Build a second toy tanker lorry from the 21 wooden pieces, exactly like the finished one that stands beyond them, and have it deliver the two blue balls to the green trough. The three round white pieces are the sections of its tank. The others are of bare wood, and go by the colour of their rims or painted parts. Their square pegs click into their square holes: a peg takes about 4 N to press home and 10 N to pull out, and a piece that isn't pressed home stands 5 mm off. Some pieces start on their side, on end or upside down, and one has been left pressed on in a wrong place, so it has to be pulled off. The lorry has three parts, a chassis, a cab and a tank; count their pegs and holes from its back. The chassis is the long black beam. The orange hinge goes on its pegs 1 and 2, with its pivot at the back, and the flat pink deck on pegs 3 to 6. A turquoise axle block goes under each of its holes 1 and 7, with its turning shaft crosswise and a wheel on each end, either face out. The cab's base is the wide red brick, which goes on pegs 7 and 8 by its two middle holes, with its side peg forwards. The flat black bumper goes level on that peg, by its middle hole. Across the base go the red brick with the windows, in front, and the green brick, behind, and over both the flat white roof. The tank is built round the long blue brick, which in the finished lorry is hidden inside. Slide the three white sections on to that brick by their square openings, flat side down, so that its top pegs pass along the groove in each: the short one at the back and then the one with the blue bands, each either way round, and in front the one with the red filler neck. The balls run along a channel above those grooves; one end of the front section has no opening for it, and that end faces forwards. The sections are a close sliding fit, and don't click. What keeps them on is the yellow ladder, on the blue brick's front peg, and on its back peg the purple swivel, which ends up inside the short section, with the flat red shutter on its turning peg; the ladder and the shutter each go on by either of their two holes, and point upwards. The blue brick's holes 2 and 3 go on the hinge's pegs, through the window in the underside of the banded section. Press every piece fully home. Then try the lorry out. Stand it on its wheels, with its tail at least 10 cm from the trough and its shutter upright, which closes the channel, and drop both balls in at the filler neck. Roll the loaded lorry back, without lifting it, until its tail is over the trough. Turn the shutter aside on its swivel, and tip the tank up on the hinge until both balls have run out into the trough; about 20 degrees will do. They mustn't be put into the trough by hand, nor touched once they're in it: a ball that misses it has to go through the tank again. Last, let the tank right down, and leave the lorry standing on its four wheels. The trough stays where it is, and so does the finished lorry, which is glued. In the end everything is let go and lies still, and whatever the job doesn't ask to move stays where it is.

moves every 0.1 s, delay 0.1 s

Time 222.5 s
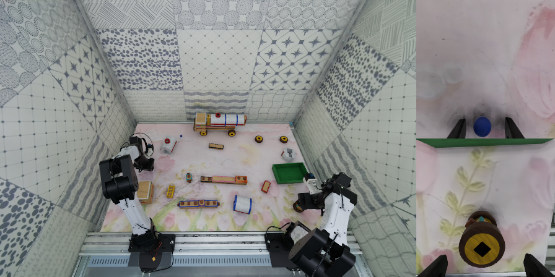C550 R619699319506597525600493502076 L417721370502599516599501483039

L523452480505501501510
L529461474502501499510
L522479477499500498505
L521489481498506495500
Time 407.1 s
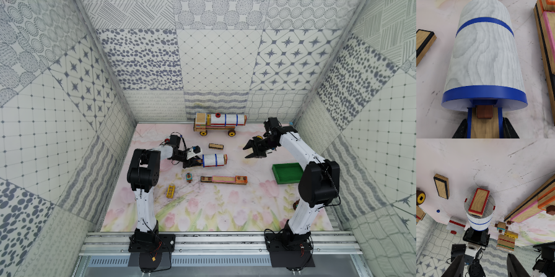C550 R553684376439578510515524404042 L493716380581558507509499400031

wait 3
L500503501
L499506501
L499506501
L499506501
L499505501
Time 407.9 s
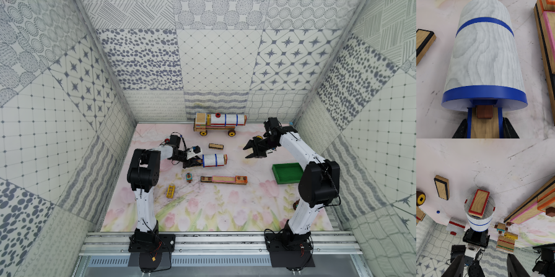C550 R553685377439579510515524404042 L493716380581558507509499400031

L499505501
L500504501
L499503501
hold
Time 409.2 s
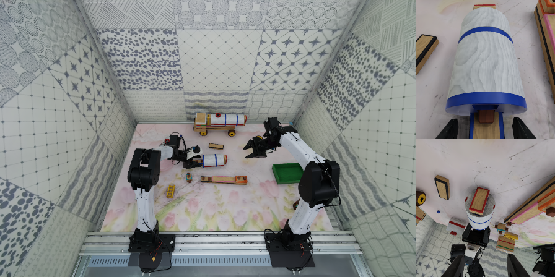C550 R553685377439579510515524404042 L493716381583556507508501400054

L497505497499499503500
L498503498
L499501498
hold
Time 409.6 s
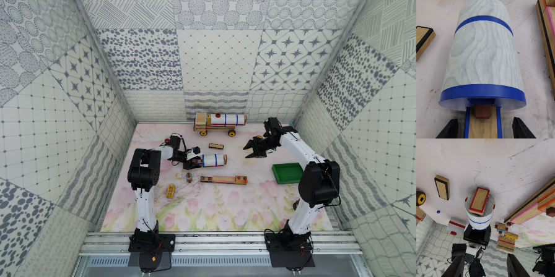C550 R553685377439579510515524404042 L492718380581558507509500400054

L500498500
L500497501
L500497501
L501498501
L501498500
hold
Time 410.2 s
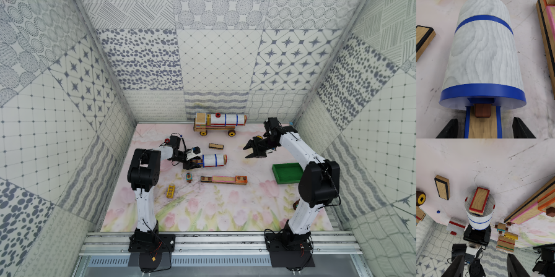C550 R553685377439579510515524404042 L492718380581558507509500400054

hold
hold
hold
hold
R497503501505496500470 L497495500501499499500
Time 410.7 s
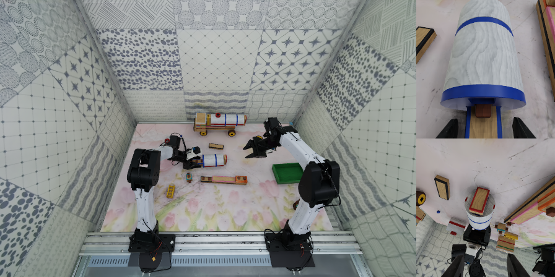C550 R553685377439579510515524404042 L492717380581558508509501400054

R495506503510492500470 L494489500502498499500
R494508504516487500484 L490480500504497499500
R493505507521484501500 L486473502506496499500
R492502508525482501500 L485474503506496499500
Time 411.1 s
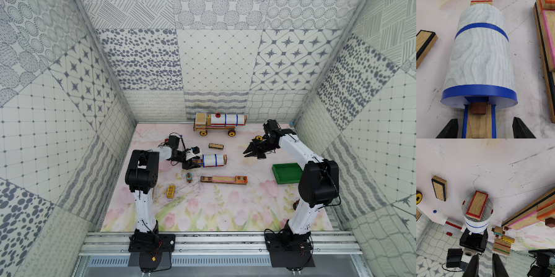C550 R553689377439578511521529407013 L491714379581558510510503401054

R492498510527481501500 L487479502505496500500
R492495510529480501500 L492490501
R492492511530480501500 L496498500
R493493510530480501500 L498502501
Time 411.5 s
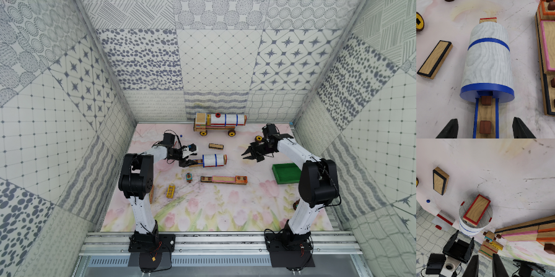C550 R552694378436575514535545418013 L488706380581556516513509401054

R493493510530480501500 L498503501
R493493511531480501500 L498503502
R494493511531480501500 L498503502
R494492511531480502500 L498503502
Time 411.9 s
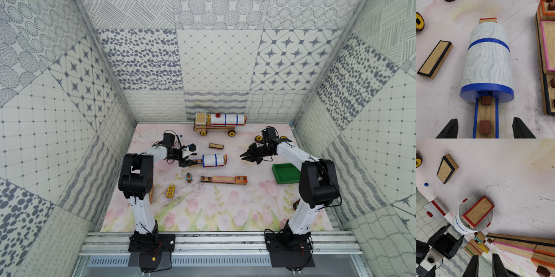C550 R550697379432571519549563440013 L488706380581557516513509401054

R494493511531480502500 L498503501
R494494511530480501500 L499502501
R496497511530480501500 L500502501
R497499511529480501500
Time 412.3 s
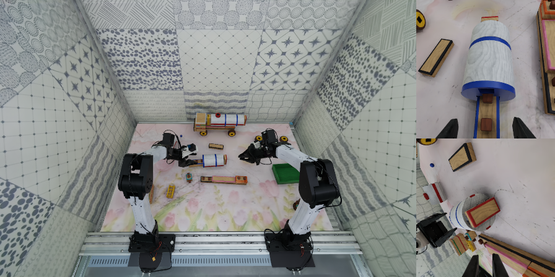C550 R547697380427565522557575467013 L487707380581557516514509401054

R498504510528481501500
R497507509527481501500
R496506508527480501500
R496505509528480501500
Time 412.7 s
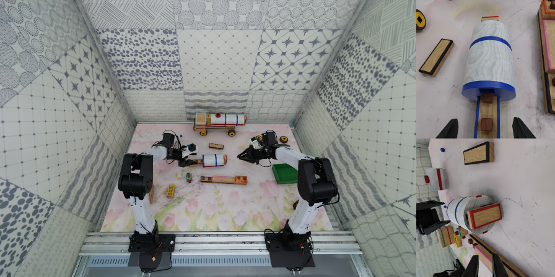C550 R546700381422559522560580495013 L487706380581557517514509401054

R497504509528480501500
R497504508528481501500
R497505507528481502500
R496505507528481502500
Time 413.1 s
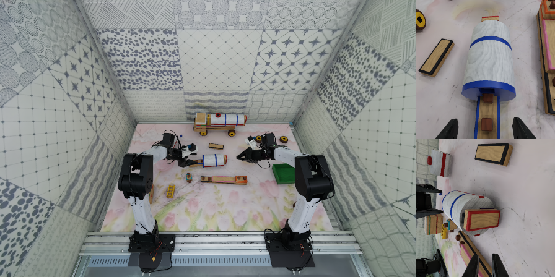C550 R545702382419555520558579520013 L487707380581557517514509401054

R496506506527480502500
R496506506527480501500
R496503507528480502500
R496500509529481502500
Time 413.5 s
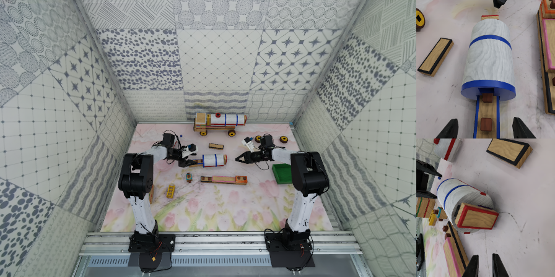C550 R544707381415550516552572546013 L487707380581557516514508401054

R496499509528481502500
R495501508527481502500
R494502507527480502500
R494503505526480502500
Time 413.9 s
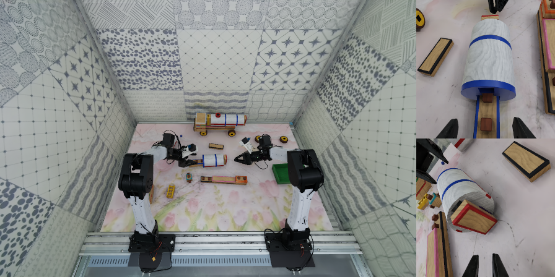C550 R543710383412547512541558570013 L487707380581557516514508401054

R493504503525480503500
R492504502525480503500
R491505500524480503500
R491505499524480502500
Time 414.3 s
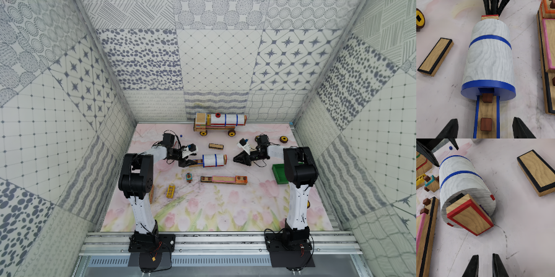C550 R541713384410544507526540588013 L487707380581557516514508401054

R490505499523480502500
R487505498523480503500
R485506496522480503500
R488504495515485503500
